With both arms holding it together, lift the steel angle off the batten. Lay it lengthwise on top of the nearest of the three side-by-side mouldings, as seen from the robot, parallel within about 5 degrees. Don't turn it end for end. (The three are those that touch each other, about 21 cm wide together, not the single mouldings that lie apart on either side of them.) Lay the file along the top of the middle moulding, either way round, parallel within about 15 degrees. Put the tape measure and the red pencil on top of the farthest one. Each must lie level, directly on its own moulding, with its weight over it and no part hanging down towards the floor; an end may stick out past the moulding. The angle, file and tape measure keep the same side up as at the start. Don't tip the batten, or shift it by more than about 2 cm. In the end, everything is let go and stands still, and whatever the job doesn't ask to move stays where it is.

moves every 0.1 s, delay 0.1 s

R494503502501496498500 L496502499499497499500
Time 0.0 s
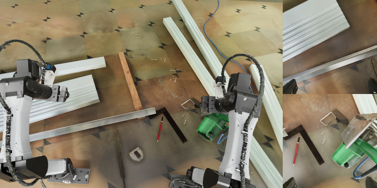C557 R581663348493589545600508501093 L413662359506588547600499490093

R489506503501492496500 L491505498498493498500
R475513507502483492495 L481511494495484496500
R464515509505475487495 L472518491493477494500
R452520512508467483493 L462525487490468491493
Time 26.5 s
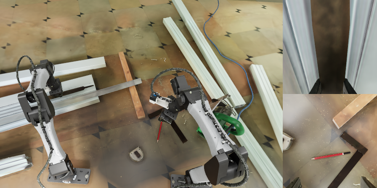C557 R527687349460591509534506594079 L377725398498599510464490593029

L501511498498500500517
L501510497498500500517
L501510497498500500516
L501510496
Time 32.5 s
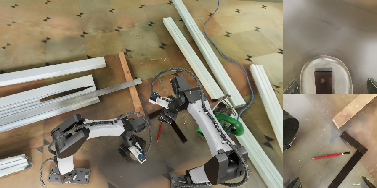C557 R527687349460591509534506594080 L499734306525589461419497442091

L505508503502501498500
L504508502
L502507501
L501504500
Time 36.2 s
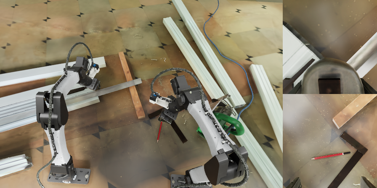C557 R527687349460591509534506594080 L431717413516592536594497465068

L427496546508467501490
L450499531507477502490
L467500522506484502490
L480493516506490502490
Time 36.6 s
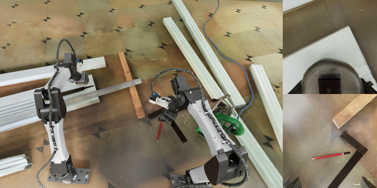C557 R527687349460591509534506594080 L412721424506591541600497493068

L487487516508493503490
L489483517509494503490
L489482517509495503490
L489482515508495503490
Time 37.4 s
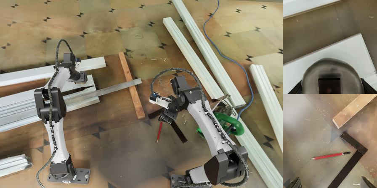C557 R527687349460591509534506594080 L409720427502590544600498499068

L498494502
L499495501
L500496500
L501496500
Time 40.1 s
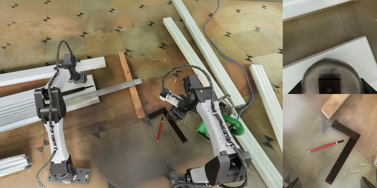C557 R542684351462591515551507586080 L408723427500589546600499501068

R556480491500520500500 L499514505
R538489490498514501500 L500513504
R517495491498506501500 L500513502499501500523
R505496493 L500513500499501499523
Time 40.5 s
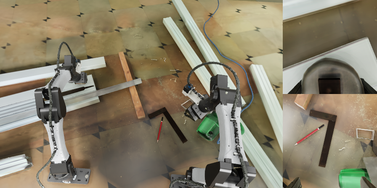C557 R562678351468591525571506570080 L408723428500588548600499501069

R499496495 L500514500498500499520
R499496497 L501514499
R499496498 L500508496
R499496498 L500501494
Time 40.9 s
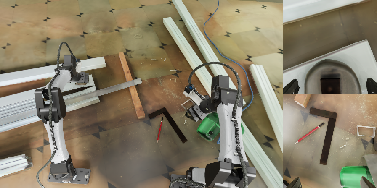C557 R562678350468592524571507570080 L408723429500587549600499501089

R499496498 L507489489497501500500
R499496498 L515478485496501499500
R499497499 L533470480496502499496
R499498500 L550465477497503499500
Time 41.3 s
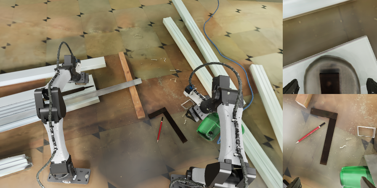C557 R562678349467591524571507570080 L409722427501589546600499501089

L571470473497504498492
L580482468494503498494
L580495462492502498491
L575502460491501499494
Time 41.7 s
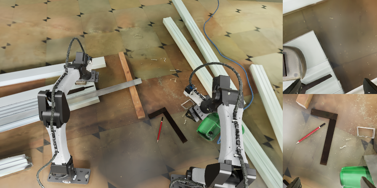C557 R562677349467591525571507570080 L433712421507588547600497492079

L570503456491500500491
L568499457493499501493
L568497456494499501490
L567497455494498501494
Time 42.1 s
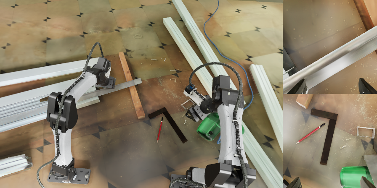C557 R562677349467591525571507570080 L460713408511591540599495485068

L566500454494498502491
L564502454495498503493
L563502455496498503490
L563503458497498503494
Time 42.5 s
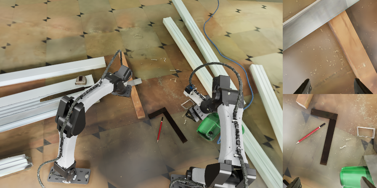C557 R562677349467591525571507570080 L486712393513592536598494480056

L562510458496498504491
L561519457495498506494
L558525453494498507491
L556526450495498508494
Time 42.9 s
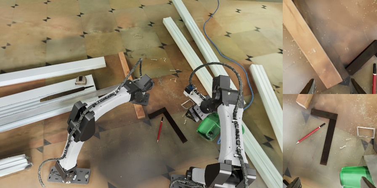C557 R562677349467591525571507570080 L511711378517592535596492475045

L551525450496498508492
L547525451497497508494
L533530460498497508494
L521535468498496509500
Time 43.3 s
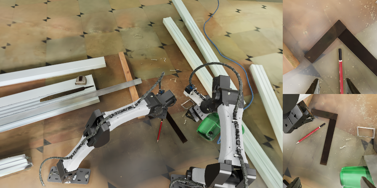C557 R562677349467591525571507570080 L533715361518593532595492470035

L504535482498495509500
L496531493499495508500
L490523501500495507500
L489517502500496507500
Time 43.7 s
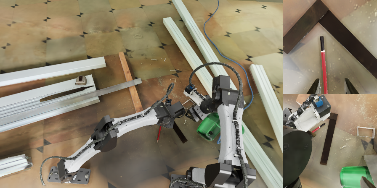C557 R562677349467591525571507570080 L540721353516594531595493471033

L489517502500497507500
L490517501500497507500
L490517501500498507500
L490517501500498507500
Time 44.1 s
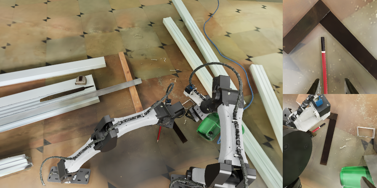C557 R562677349467591525571507570080 L539721354516594532596493472033

L490516500499498506500
L492511500499499505500
L494506499499499503500
L496502500
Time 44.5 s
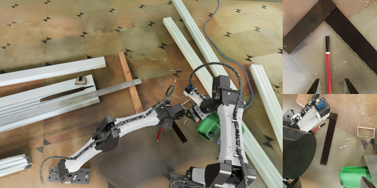C557 R562677349467591525571507570080 L538725354511594532596498473033

hold
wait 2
L500507502
L500514504
L500523505
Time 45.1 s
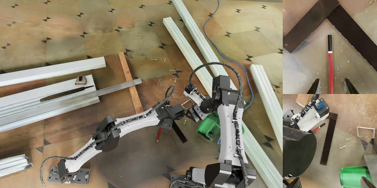C557 R562677349467591525571507570080 L537727354509595531596499474033

L503528507
L505525506
L508518505502500497500
L509512504502501497500
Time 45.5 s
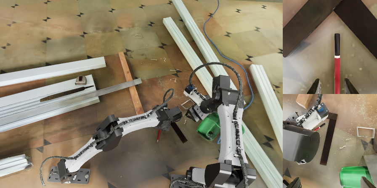C557 R562677349467591525571507570080 L535735354506595530597501475033

L509509504502501497500
L507506503502501497500
L505505502
L505502501
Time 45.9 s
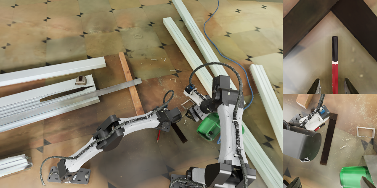C557 R562677349467591525571507570080 L536738355508595531597500475033

L505500501
L504500501
L504501501
L504501500500501499468
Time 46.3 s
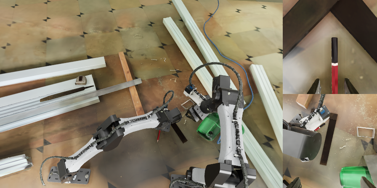C557 R562677349467591525571507570080 L536738355509594532597500475033

L503501500500501499468
L502501499500500500488
L501502499499500500495
L501499499499500500495
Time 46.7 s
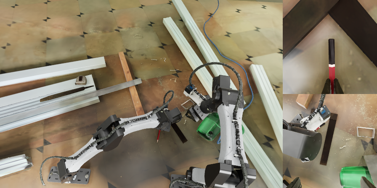C557 R562677349467591525571507570080 L537738356509594532597499475006

L501497499499500500495
L501487499
L500477499
L492462506500497499495
L482450513500493499495
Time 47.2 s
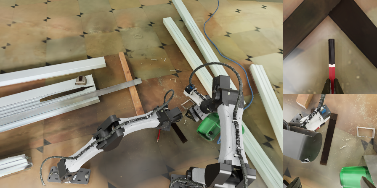C557 R562677349467591525571507570080 L537736356509594532597499475006

L458450530500484497495
L438448545501476495495
L419450554503469493495
L412454556504465492495
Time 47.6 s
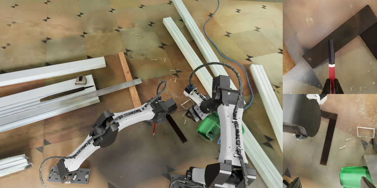C557 R562677349467591525571507570080 L524729366503595532599500489006

L411461552506464491495
L414465548508463491495
L413467543509463491495
L412466542510462491495
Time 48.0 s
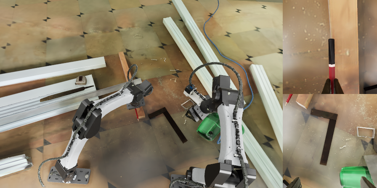C557 R562677349467591525571507570080 L493723384494595532596497527006

L409466539511461492495
L406467537511460493495
L404470533511460494495
L403472529511460494495
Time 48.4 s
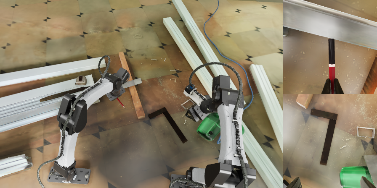C557 R562677349467591525571507570080 L461719398485593532577490563006

L402474524511460495495
L401475522511461496495
L401475519512461497495
L401475519513462498495
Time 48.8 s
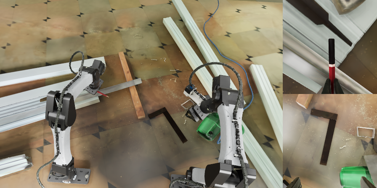C557 R562677349467591525571507570080 L427718406476592529543483589006

L400480515512462498495
L399488511509463499495
L399495503507464499495
L400497497506465499495
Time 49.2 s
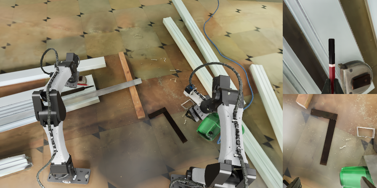C557 R562677349467591525571507570080 L392713412466590529505471596006

L412501491505469500495
L424504489505473500495
L452507490503482500495
L473508494502488500495
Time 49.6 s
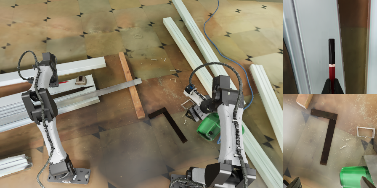C557 R562677349467591525571507570080 L361716410459589521474467591006

L491501499502494501495
L498495503503497501495
L498492503503498502495
L499492502502498502495
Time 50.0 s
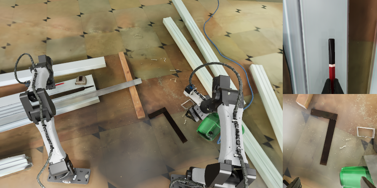C557 R562677349467591525571507570080 L357720409459589518468467589006

L499492501
L499493501
L500493501
L500493501
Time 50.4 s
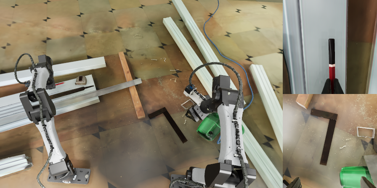C557 R562677349467591525571507570080 L357719409458589518467467588006

L501494501
L501494501
L501496500
L500496500
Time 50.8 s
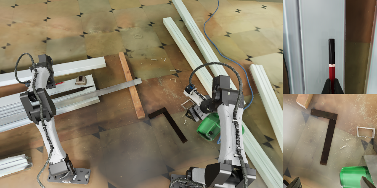C557 R562677349467591525571507570080 L357718409457588518467466588006

L500497500
L500498499
hold
hold
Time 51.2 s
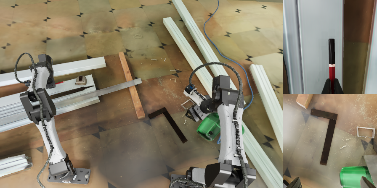C557 R562677349467591525571507570080 L357718410457588519467465588006

hold
L500504499
L500509499
L500516499
L500520499
L499517501
L499514503
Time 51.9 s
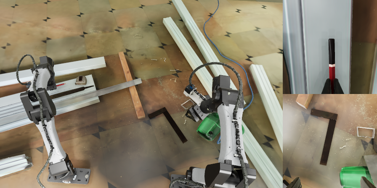C557 R562677349467591525571507570080 L357722408457589517466467588006

L498506504
L499504504
L499504502
L499504501
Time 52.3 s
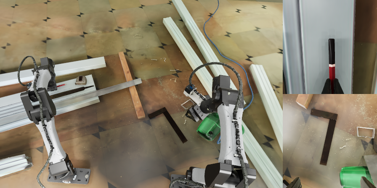C557 R562677349467591525571507570080 L357724409457588518467466588006

L500504500
L500504500
L500504500500501499518
L500501500501500500518
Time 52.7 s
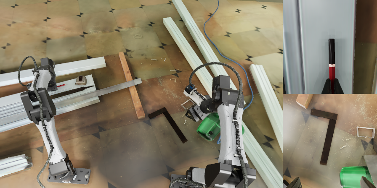C557 R562677349467591525571507570080 L357724409457588518467466588007

L500501499500500499514
L502504495
L503499495498500498500
L505493494
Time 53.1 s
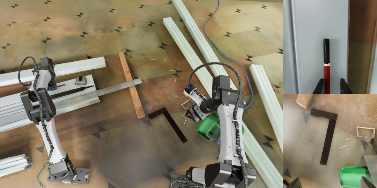C557 R562677349467591525571507570080 L356724411456587521467463587022

L508481491498501498500
L511468488
L515451481
L517436477
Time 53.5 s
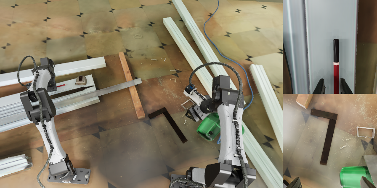C557 R562677349467591525571507570080 L358722407457589516466468589022

L518434471504500501500
L518443467503500500500
L514463471
L510478478
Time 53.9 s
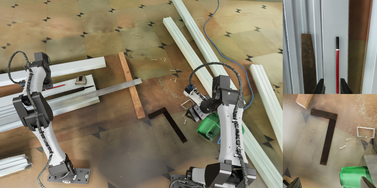C557 R562677349467591525571507570080 L362703398457588519467465588022

L506490488
L504494495
L502494500
L502492502
